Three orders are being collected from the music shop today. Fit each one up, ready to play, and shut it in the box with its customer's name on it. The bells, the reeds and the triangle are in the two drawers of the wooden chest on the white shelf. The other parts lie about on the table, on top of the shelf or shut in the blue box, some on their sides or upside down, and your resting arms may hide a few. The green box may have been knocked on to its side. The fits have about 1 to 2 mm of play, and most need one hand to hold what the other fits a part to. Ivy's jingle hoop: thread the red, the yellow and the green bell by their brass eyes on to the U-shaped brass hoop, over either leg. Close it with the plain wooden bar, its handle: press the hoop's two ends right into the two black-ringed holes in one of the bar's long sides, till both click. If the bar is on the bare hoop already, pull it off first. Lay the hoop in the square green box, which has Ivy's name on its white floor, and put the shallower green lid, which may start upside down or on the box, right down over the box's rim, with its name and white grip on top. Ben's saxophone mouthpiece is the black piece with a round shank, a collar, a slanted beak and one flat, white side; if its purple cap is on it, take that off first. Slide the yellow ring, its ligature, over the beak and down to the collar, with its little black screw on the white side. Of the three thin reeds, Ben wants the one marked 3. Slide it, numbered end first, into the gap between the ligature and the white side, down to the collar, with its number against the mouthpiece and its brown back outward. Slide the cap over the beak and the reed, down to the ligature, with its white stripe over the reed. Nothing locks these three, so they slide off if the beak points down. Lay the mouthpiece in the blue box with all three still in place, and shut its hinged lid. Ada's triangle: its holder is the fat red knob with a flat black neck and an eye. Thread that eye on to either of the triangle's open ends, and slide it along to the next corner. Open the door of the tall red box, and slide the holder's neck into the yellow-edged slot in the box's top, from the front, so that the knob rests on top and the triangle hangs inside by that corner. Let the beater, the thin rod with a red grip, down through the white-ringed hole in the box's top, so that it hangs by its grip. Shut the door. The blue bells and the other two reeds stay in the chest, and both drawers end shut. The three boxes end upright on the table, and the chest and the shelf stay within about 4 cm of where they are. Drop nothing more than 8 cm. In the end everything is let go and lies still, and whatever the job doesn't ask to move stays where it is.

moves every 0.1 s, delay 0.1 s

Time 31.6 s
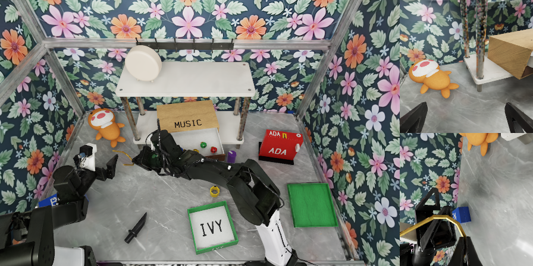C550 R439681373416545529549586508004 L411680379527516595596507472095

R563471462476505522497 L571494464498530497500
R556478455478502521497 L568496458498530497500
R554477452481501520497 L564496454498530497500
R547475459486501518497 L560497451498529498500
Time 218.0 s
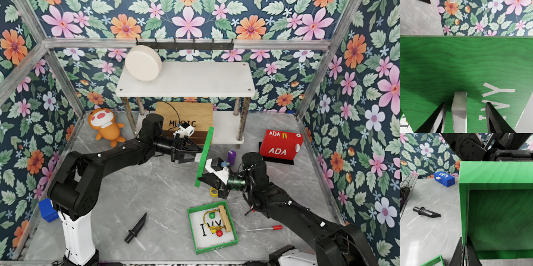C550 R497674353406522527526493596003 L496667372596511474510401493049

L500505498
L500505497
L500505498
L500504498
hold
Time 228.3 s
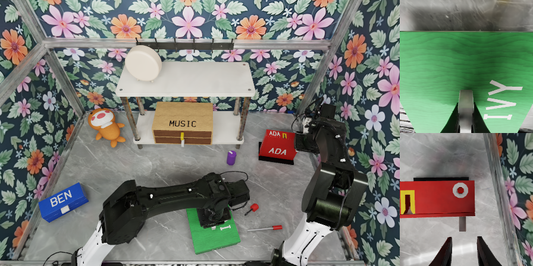C550 R601687393512589544598496482030 L511706326501600496597500524017

L501500500501500500516
hold
hold
hold
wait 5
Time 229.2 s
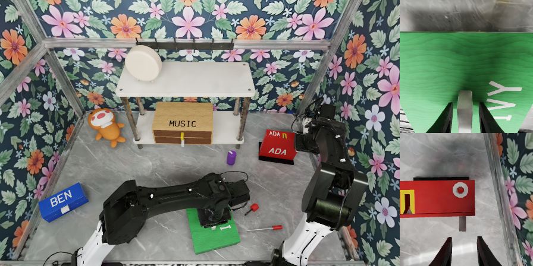C550 R601687393512589544598496482030 L511706326501600496597500524033

hold
hold
R499499500 L495491499499500502500
R498499500 L489483497499500505500
L490469506503502504500
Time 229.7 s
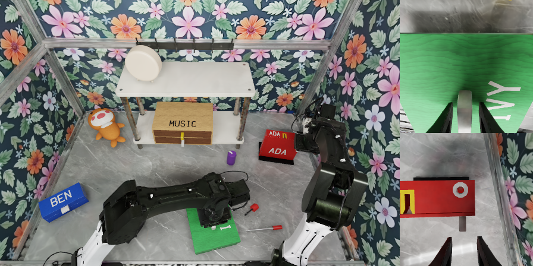C550 R601687393512589544598496482030 L511705326501600497597500524033

L490461514507504503500
L487467539515507502500
L483476559523509501500
L474482572527509502500
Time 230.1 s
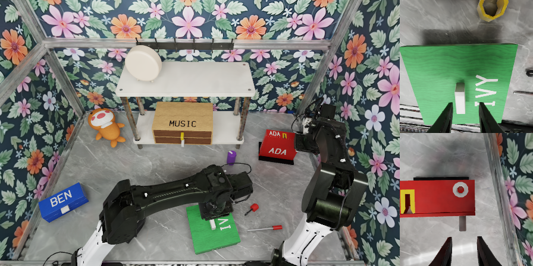C550 R601687393512589544598496482030 L511697332500600505598499521033

L474480576529509500500
L477475575530510499500
L480473575530511498500
L481472575531511499500
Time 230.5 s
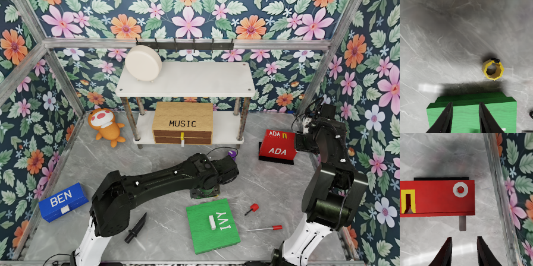C550 R601687393512589544598496482030 L501696353498596528599498514033

L482472575531510499500
L482470575532510499500
L483468575533510498500
L481467572532509498500
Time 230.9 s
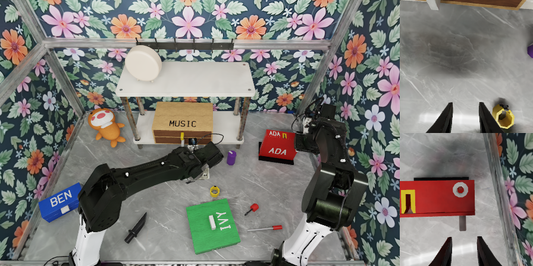C550 R601687393512589544598496482030 L492695374498587549600499505033

L481465570531508498500
L483467559527507498500
L485470548523505498500
L489474532517503498500
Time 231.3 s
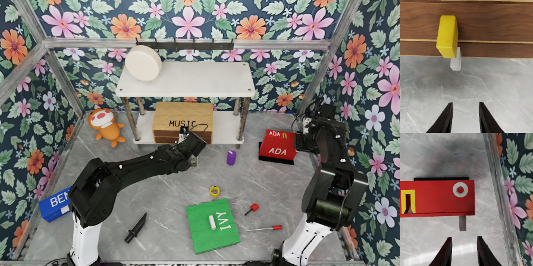C550 R601687393512589544598496482030 L483696392499576565600501500033

L491478521512501498500
L497478513510501497500
L499479508508501497500
L500480506507501497500
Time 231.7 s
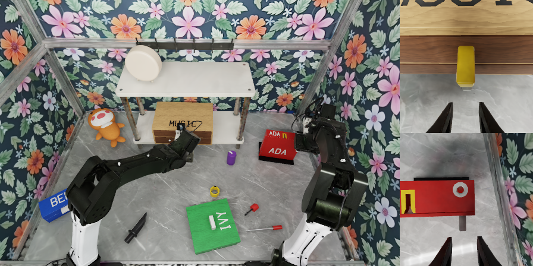C550 R601687393512589544598496482030 L480696397500572570600502498033

L500479506507500497500
L500479505507500496500
L500479505507500496500
L500480505506500497500
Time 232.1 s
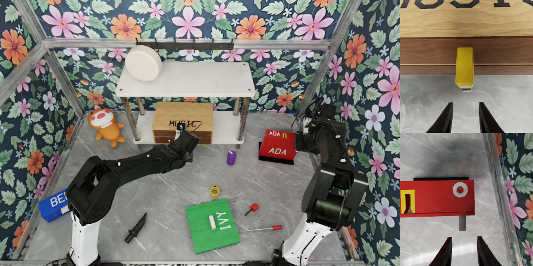C550 R601687393512589544598496482030 L480696397500571571600502497033

L501483505505500497500
L501490503503500498500
L501497501
hold
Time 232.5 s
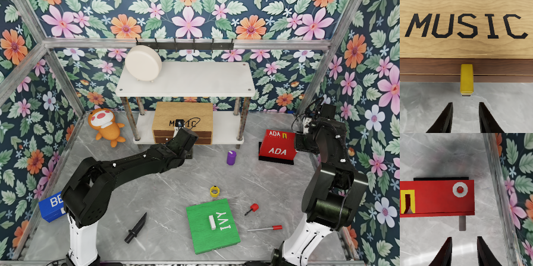C550 R601687393512589544598496482030 L480691399502567574600499498033

L500502499
L500502499
L500502499
L500502499
L500502499
L500502499
L499502499
L499502499
L500502499
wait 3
R501505507501498500500
R501510512502497500500
R502510513503497500500
R501516514502498500500
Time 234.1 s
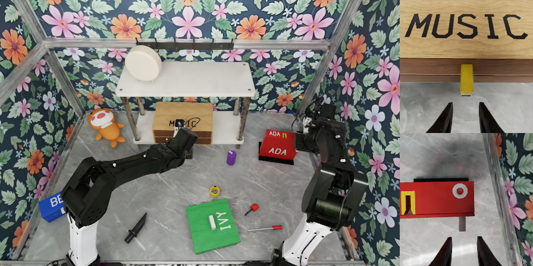C550 R601687394512589545598495482030 L480691399502567574600499498033

R501520513
R501522513
R501522512
R500521510499498502500
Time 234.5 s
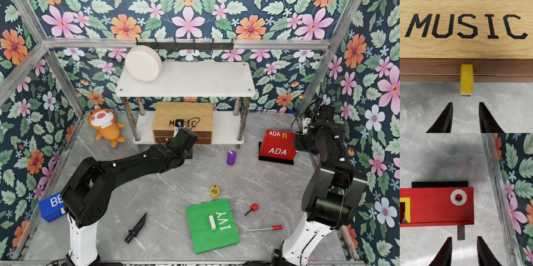C550 R602689395513588546598495482030 L480691399502567574600499498033

R499520508498498502500
R498521507498498502500
R498521507497498502500
R498518506498498502500
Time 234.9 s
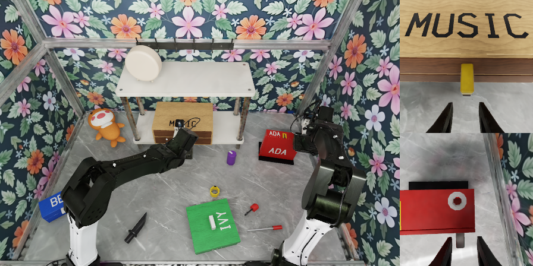C550 R602691396513588545598495482030 L480691398502567574600500498033

R498515506498498502500
R498512506
R498512506
R498512506
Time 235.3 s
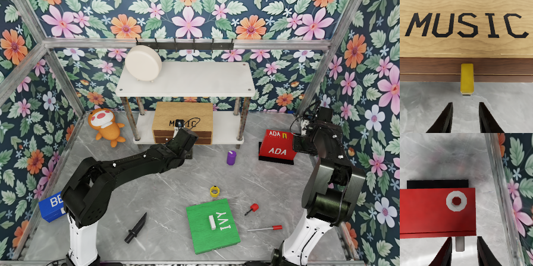C550 R602693396512589544598495482030 L480691398502567574600500498033

R498510506
R498504505
R498498504
R499496504
